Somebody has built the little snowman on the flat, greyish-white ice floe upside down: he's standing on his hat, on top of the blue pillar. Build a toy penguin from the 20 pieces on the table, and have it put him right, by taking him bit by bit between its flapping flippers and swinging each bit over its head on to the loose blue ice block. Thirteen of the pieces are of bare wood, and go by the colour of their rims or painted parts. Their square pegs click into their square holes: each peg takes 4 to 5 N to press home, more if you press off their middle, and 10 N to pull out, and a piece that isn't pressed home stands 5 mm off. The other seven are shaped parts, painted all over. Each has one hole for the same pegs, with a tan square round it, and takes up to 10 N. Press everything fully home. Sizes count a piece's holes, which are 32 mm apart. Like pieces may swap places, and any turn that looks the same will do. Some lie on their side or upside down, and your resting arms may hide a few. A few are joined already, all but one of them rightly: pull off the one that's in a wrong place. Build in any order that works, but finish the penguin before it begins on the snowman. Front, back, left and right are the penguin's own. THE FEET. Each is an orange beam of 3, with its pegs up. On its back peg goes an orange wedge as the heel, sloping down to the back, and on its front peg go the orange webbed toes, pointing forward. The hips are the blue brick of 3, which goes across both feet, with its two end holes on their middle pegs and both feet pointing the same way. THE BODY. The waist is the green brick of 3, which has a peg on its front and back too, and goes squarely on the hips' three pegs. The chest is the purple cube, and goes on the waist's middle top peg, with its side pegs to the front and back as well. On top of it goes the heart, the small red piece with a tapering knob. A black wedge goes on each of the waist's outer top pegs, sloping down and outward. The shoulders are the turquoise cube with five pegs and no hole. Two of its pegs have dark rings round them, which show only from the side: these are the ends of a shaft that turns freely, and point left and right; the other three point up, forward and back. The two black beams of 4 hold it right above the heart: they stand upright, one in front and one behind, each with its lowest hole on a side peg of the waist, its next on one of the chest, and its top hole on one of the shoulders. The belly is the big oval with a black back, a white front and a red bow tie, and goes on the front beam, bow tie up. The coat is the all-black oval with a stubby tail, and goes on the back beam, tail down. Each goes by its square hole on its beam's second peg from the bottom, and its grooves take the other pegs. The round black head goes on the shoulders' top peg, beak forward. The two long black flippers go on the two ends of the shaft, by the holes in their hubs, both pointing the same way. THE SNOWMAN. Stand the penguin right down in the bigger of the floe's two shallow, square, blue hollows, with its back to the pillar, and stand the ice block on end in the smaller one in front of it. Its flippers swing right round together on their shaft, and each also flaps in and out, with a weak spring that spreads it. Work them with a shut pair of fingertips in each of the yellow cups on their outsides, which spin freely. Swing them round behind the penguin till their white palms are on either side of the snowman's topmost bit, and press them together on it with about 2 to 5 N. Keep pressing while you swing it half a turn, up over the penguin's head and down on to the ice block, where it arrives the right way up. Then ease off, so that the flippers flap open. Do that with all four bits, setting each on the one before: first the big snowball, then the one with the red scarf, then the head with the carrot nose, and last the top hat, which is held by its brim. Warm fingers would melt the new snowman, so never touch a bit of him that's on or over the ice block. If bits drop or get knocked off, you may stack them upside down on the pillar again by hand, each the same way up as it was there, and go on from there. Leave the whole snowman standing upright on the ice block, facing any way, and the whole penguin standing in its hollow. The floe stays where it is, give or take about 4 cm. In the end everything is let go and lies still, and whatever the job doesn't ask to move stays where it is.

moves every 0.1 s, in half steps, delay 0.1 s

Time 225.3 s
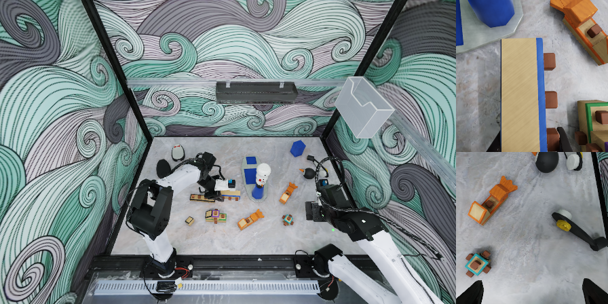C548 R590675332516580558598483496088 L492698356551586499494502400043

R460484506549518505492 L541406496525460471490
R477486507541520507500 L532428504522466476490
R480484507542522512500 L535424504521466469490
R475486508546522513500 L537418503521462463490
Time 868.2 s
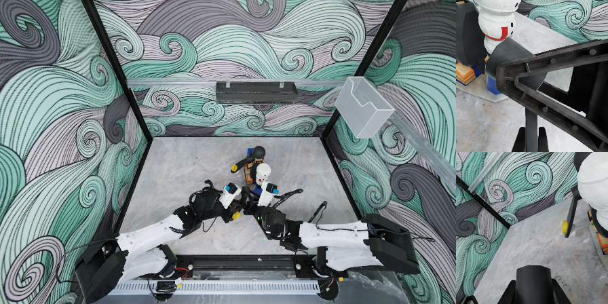C548 R517667347457513590574562526029 L512679336582543538551476418017

hold
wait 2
L489498494
L481492490
L470490484
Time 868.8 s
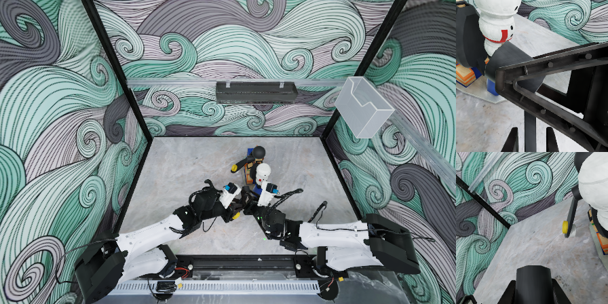C548 R517667347457513590574562526029 L512678336582541539551476417024

L464502483497500505500
L466514482492500509500
L469526482491500511500
L473532481489502512500
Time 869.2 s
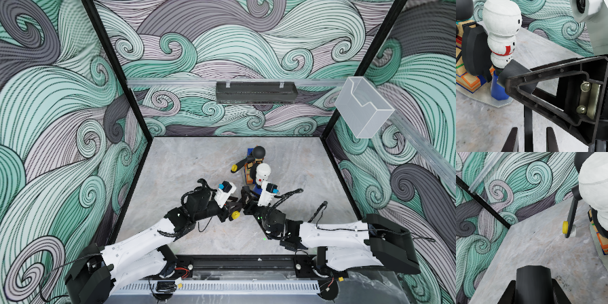C548 R517667347457513590574562526029 L508672335583537541551477417024

L474530483491502511500
L476530484492502512500
L476530484494502511500
L478530484494502511500
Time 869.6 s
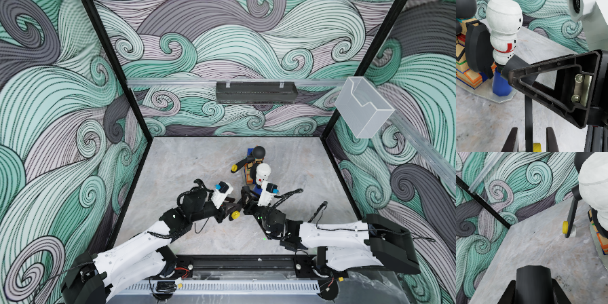C548 R517667347457513590574562526029 L506671333583538541551476417024

L484530487492502509500
L488534489491502511500
L491536492491502511500
L492534494492500509500
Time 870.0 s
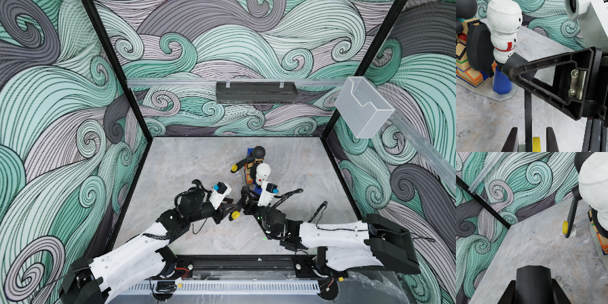C548 R517667347457513590574562526029 L504670332583538540551476417024

L492532494494500508500
L493530495494500508500
L493530495494500508500
L493530495494500508500
L493530495494500508500
L493530495494500508500
L493530495494500508500
L493526495495500507500
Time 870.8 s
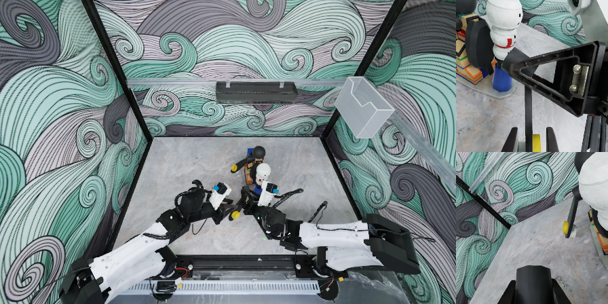C548 R517667347457513590574562526029 L504672332583540539551476417024

L496518498
L497512500
L497508500
L497508500
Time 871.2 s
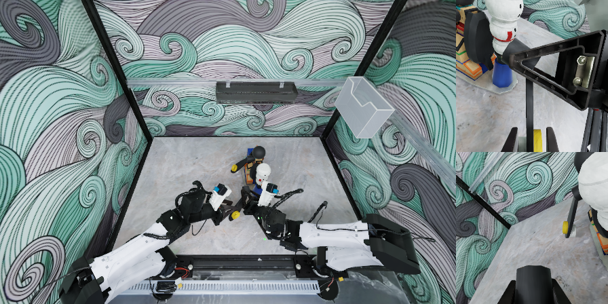C548 R517667347457513590574562526029 L503673331582542539551476418024

L497508500
L497508500
L497508500
L497508500
L498506501
L498506501
L498504501
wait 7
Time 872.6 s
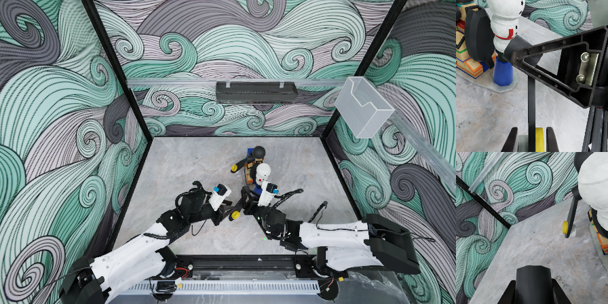C548 R517667347457513590574562526029 L503674332582542539552476418024

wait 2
R504500499500498497490 L500500506501504502500
R509502498499498493490 L499498514504506505500
R519502494501496483490 L498496534506514510500
R528508492501494470490 L498484549512520514500
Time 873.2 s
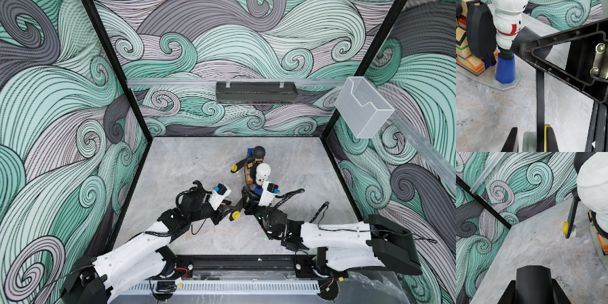C548 R518667346457513589573563526029 L502676333581544539552476418024

R536514490500492460490 L501468568519528513500
R541520489501490452490 L502464572522536513500
R535528488499490453490 L504470557519538510500
R534534487497488450490 L503474556521540506500
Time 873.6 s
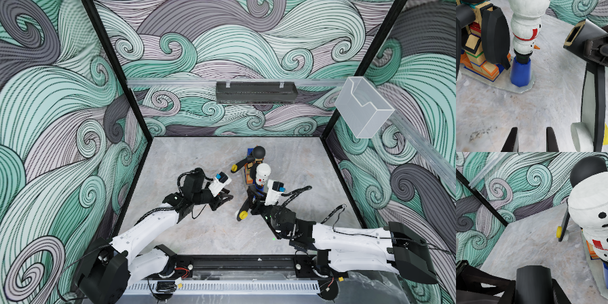C548 R524663345456515588579554530029 L500675347579551534547485413024

R532538485495488449490 L502476554521542503500
R535534486495486449490 L501476565520540501500
R535528486497486450490 L506480569518538500500
R534524487497484450490 L514484568516536497500
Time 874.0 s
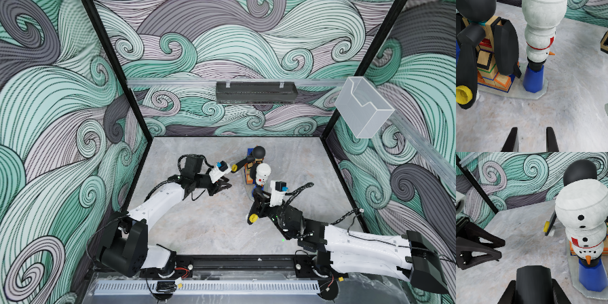C548 R530665343455524586586539533029 L499674360582551526534493406024

R532520485496484453490 L516490568513534497500
R529514488495482454490 L521494570507530496491
R525508489495482457490 L525496568505526496491
R523506490495482457490 L526500567502524496495
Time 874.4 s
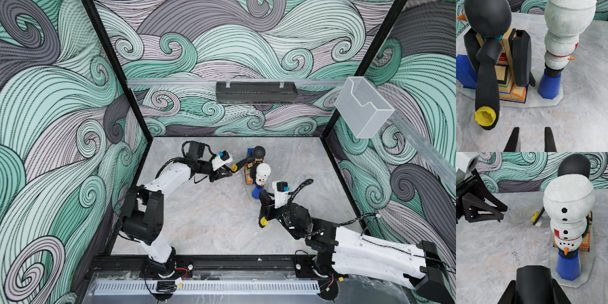C548 R536667342456534583589523538029 L501674374585550517521499402018

R515506490495484467490 L520498541500518497500
R516508491494482466490 L518500542499516496500
R519506494493480464490 L521502548496516495500
R520500496494480466490 L524502558496514495500
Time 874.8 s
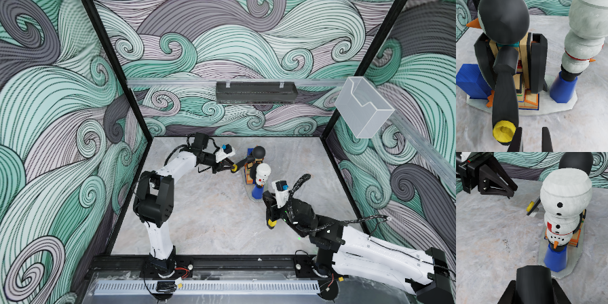C548 R540669341456543579589511544029 L504676385586550512513501401016

R522498494491474463490 L532506546495512497500
R525502492489468459490 L539506527493510498500
R530504492485462458490 L545498512495510497500
R529508488482458458490 L545494500495508497500
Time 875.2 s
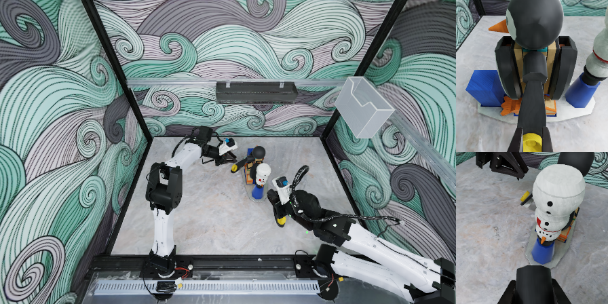C548 R545668343458552574586499550029 L507677395586550509510501400016

R529512485480450459490 L536496490495506497500
R527514482477446461490 L523496490495504497500
R528516481475440468490 L515496495495502497500
R524516476473436475490 L511496498495502497500
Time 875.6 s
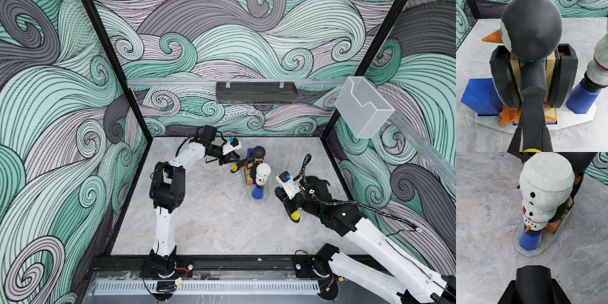C548 R553667345458565563577489563029 L511677395587549507507502400016

R527512474475432487490 L511496498495502497500
R525508471476430497490 L511496498495502497500
R523504472482430510490 L511496498495502497500
R519500473487430522490 L511496498495502497500
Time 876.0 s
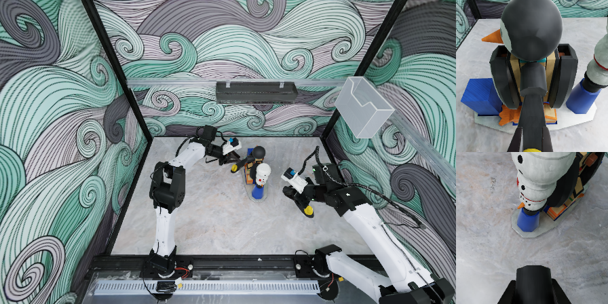C548 R562669347453575546562491578029 L511677395587549507507502400016

R511496488496434535490 L510496496495502497500
R500488503504440544490 L508498493495502497500
R493480522516450552490 L506498495
R492474533523462554490 L505500496
